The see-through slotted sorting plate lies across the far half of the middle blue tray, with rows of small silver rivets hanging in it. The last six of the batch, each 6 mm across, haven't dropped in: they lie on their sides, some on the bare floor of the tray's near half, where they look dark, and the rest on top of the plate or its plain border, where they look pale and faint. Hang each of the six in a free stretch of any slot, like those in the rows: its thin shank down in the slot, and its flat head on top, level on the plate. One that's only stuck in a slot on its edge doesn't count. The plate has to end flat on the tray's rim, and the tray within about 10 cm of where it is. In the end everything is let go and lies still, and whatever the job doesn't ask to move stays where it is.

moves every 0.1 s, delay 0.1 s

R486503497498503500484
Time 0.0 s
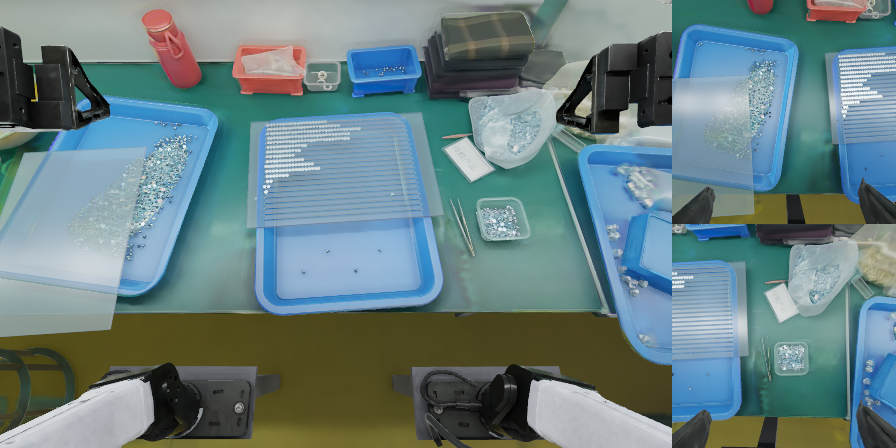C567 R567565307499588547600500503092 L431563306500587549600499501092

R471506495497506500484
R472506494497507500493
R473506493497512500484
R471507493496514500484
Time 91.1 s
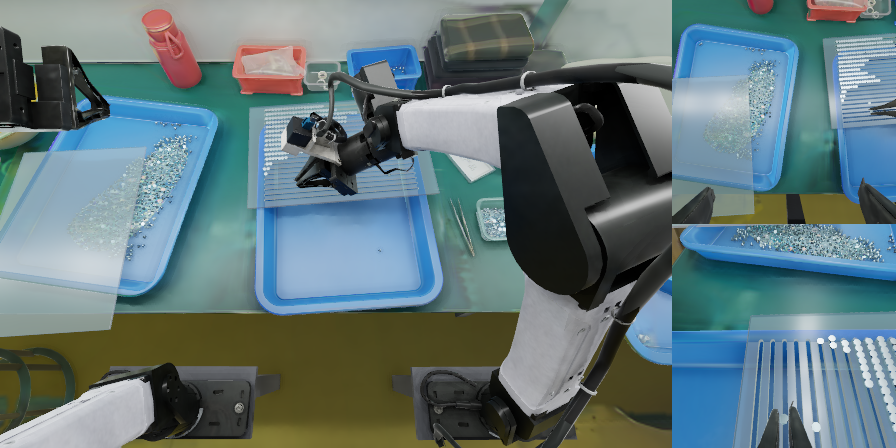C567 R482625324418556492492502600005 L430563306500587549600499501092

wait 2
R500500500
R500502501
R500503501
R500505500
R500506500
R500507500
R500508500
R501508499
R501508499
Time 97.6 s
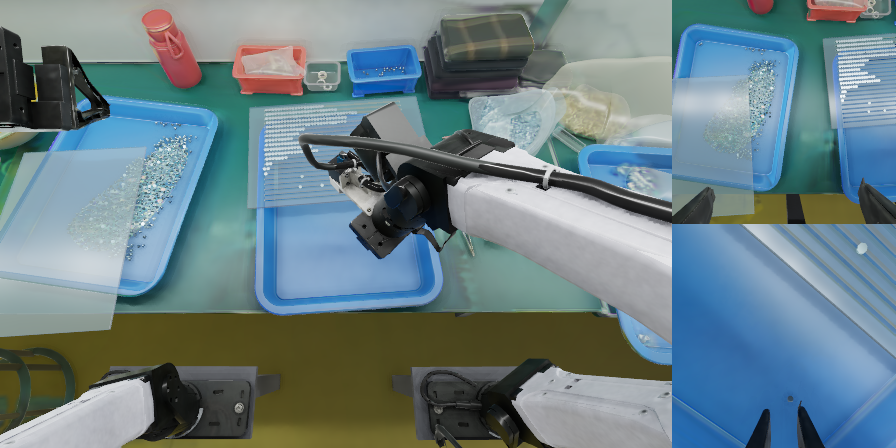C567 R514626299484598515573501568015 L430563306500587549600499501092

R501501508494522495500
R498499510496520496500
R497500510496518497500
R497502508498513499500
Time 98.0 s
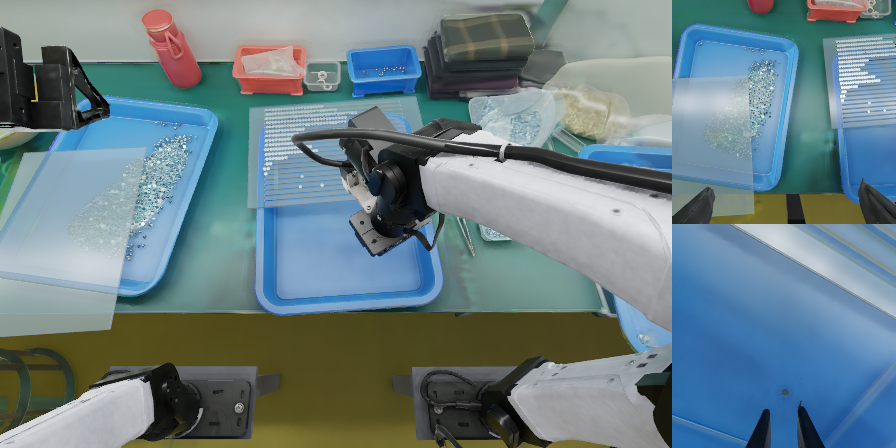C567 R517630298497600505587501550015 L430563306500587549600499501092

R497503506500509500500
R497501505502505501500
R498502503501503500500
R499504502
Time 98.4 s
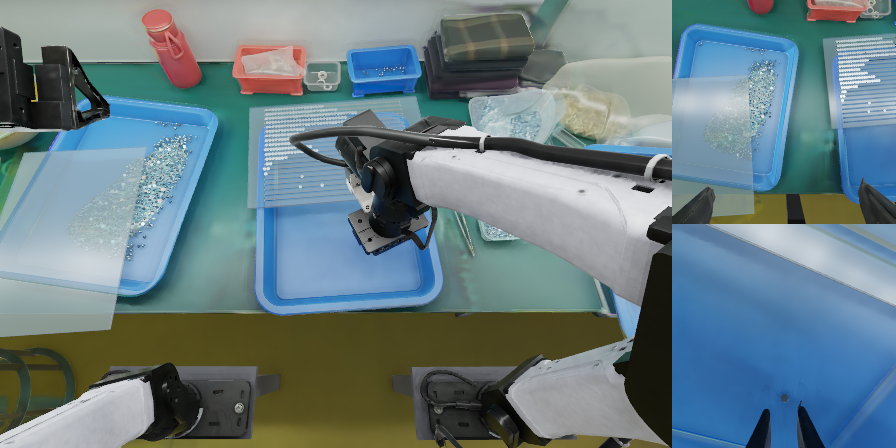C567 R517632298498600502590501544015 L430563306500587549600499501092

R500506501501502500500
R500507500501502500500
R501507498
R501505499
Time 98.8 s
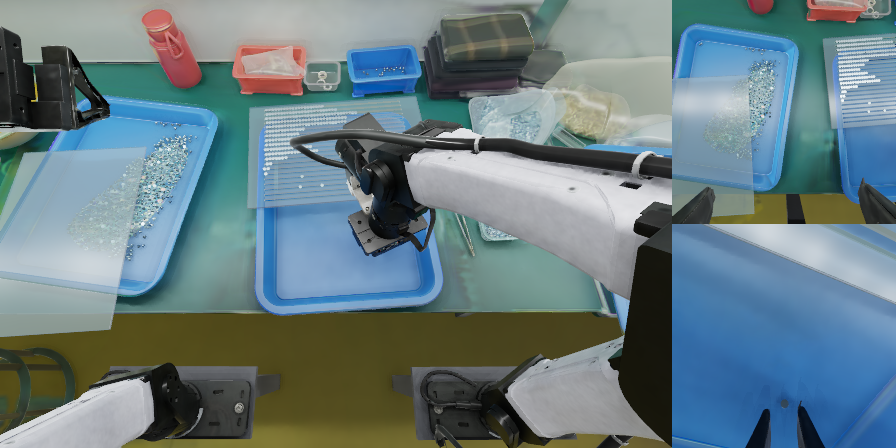C567 R518634298499600501590500543015 L430563306500587549600499501092

R500502500
R499501502
R499501502
R499501502
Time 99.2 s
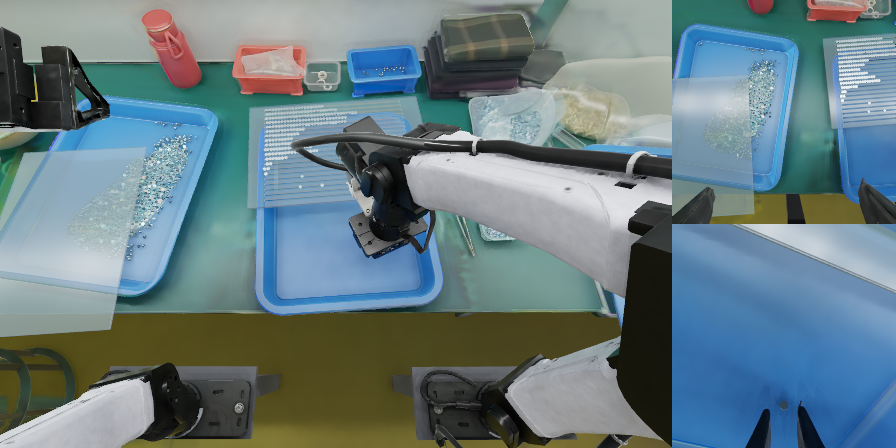C567 R518634298499600502591500542015 L430563306500587549600499501092

hold
hold
hold
hold
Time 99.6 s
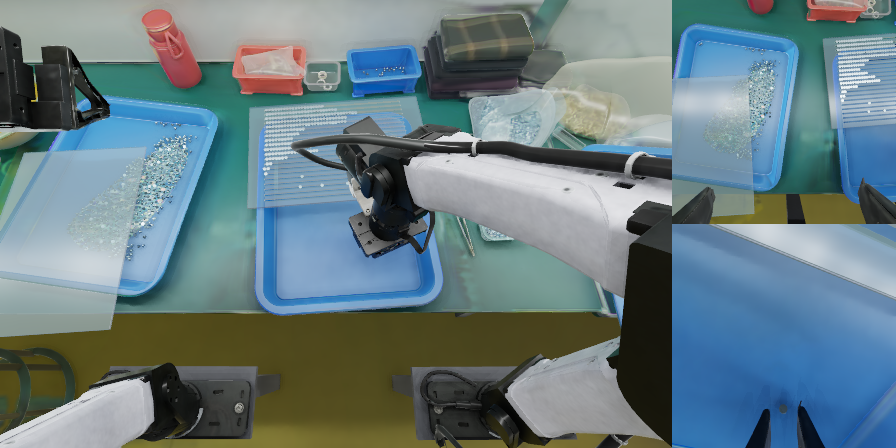C567 R518635298499600502591500542015 L430563306500587549600499501092

R500501500
R500503500
R500505499
R500506499
R500506499
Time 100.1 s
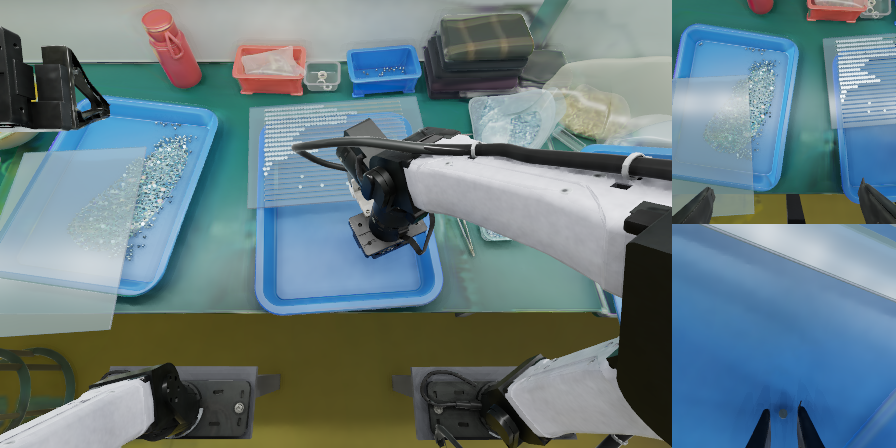C567 R518636298499600503591500542015 L430563306500587549600499501092

R500506499
R500504500
R500503499
hold
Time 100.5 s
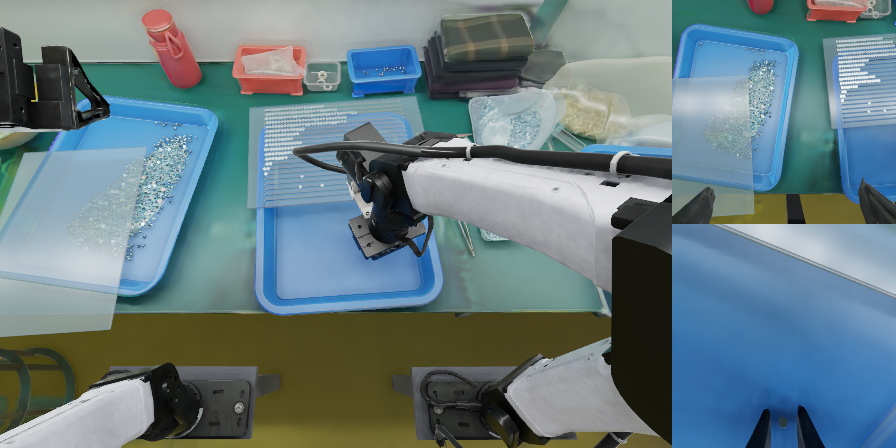C567 R518637298499600503591500542015 L430563306500587549600499501092

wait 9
R500501499499500500495
R500501499499500500495
R500501499499500500495
R500501499499500500495
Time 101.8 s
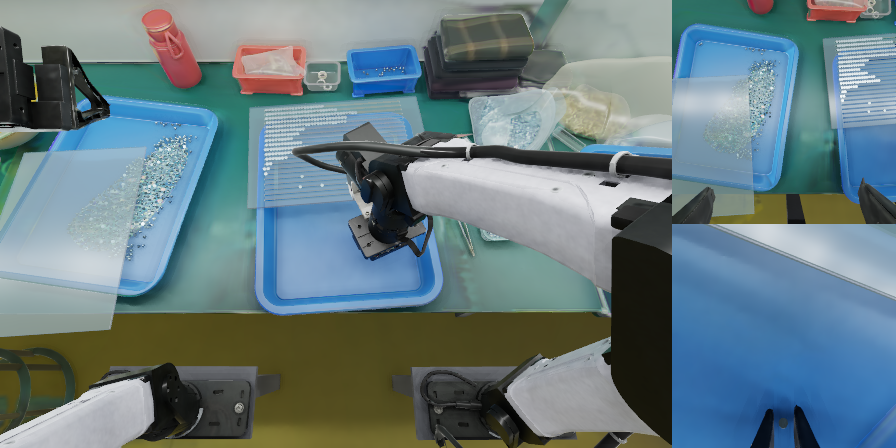C567 R518637298499600503591500542010 L430563306500587549600499501092

R500501499499500499495
R501501499499500499495
R501501499499500499495
R501501499
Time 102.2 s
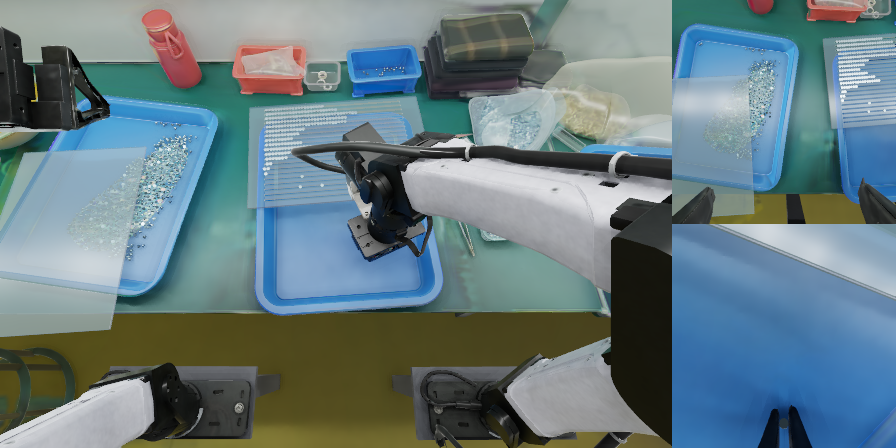C567 R517637298498600503591500542004 L430563306500587549600499501092

R498487505501500501507
R495472511504500503500
R494463515508496505500
R492457520512492507500
R494458519515486508500
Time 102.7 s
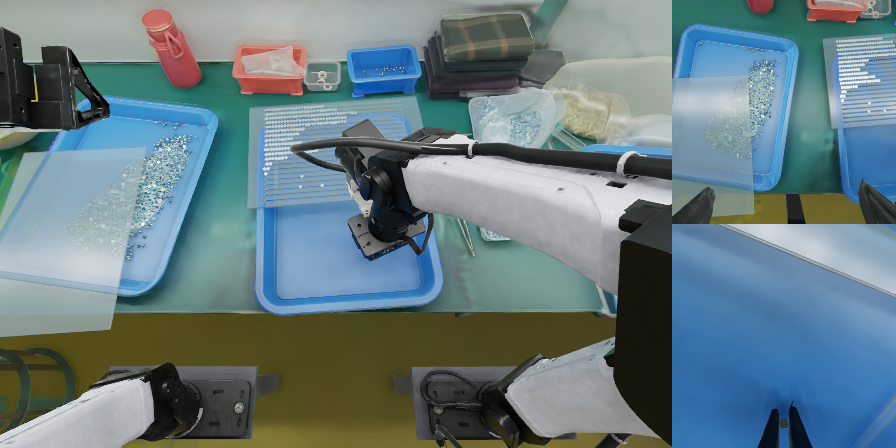C567 R517634298497600504590500544005 L430563306500587549600499501092

R497464518516482509500
R498468517516479509500
R500473516514478509500
R500477514513477509500
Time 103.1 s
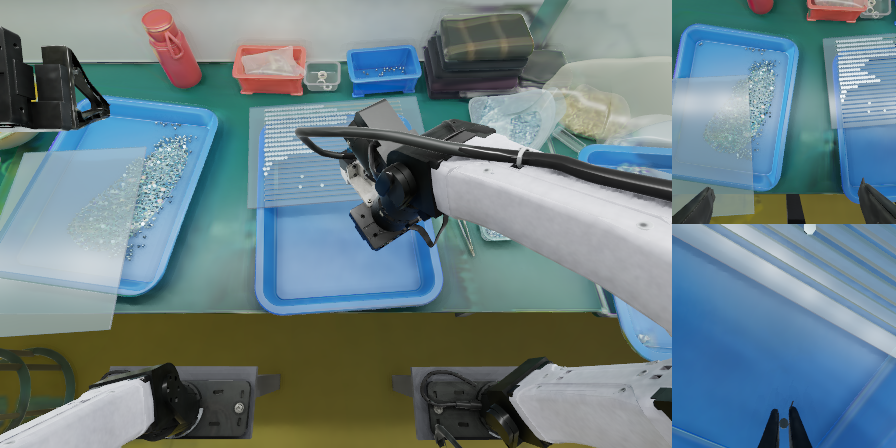C567 R516626303488598518581499559005 L430563306500587549600499501092

R498477514512477510500
R497477514512476511500
R495478515512475512500
R495481516510475513500
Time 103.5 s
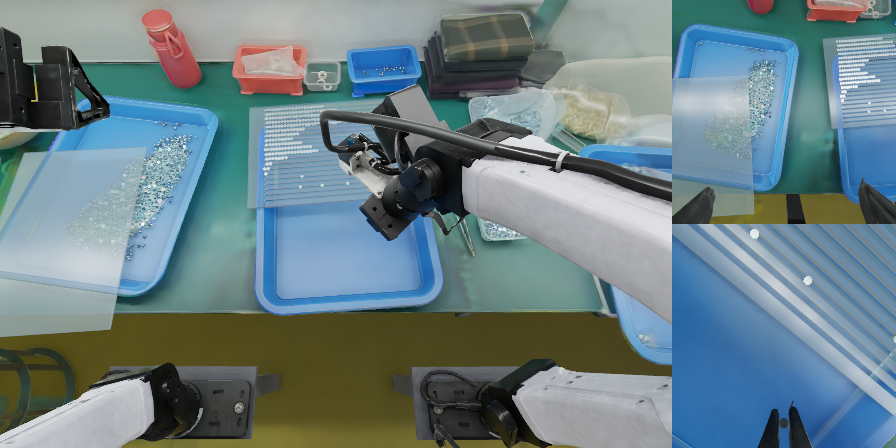C567 R516623309476594525567498574005 L430563306500587549600499501092

R494484516509474514500
R492484518509474515500
R490485521509474515500
R489481523510474516500
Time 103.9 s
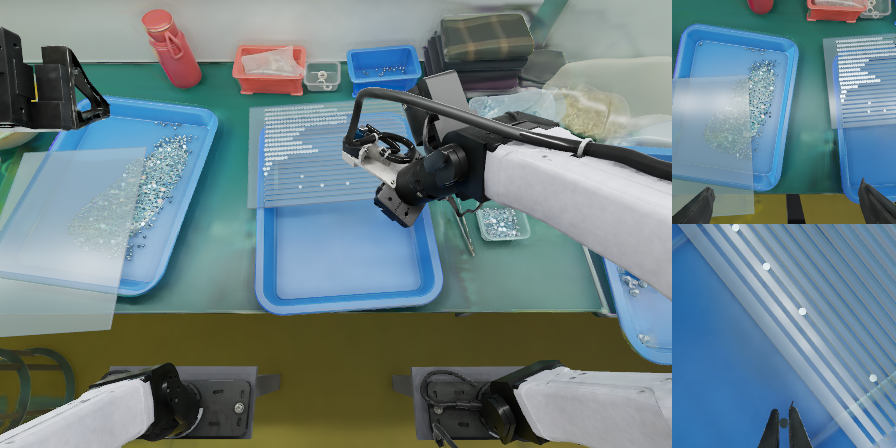C567 R517623313462590523553500585005 L430563306500587549600499501092

R488472528512474518500
R488470529513474519500
R489472526512474520500
R490477521510475520500
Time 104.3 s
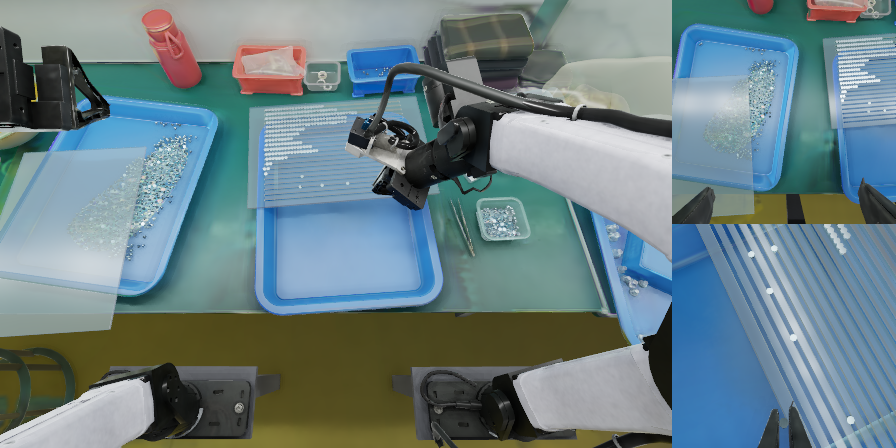C567 R515622321444581517531501595005 L430563306500587549600499501092

R491478519510475520500
R492477518509476520500
R493477518510476521500
R494478518511479520500
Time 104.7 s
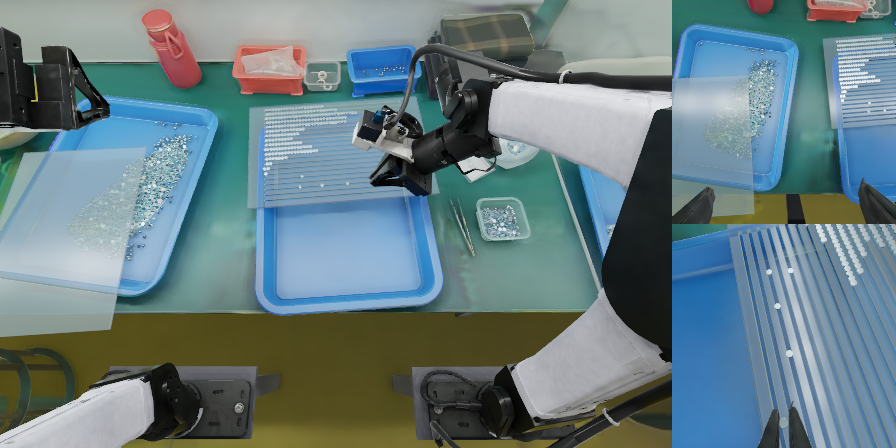C567 R515623324432573504512506599005 L430563306500587549600499501092

R494478517511482518500
R495482513510488514500
R497485511509493511500
R499487508506496509500
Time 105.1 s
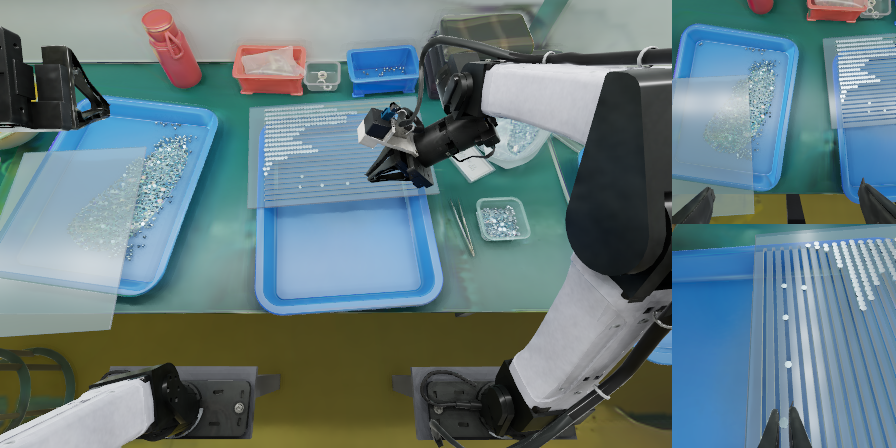C567 R513624325424564493494503600005 L430563306500587549600499501092

R500489508504498507500
R500490508503499506500
R500490508503500506500
R500490508503500506500
